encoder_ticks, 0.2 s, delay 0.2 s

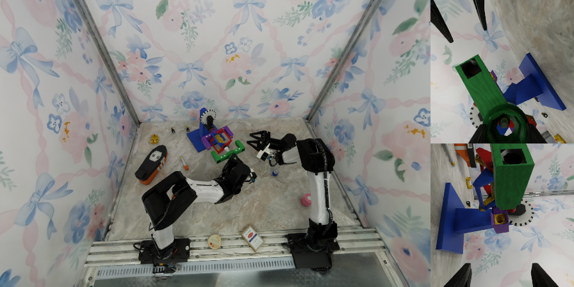R joints 5 139 71 88 -71 -69, 471 -106 137, 22 97 11, 1 -11 99, 55. L joints -57 101 49 27 -49 94, 343 6 152, 95 -10 -29, -23 40 -89, 36. Camera -123 113 859, 62 -3 -78, -5 -100 1
2103,3630,2856,3044,1236,1258,55,1400,3201,2607,2358,1487,3113,36

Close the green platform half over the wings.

2103,3630,2856,3044,1236,1258,56,1419,3207,2609,2371,1505,3127,0
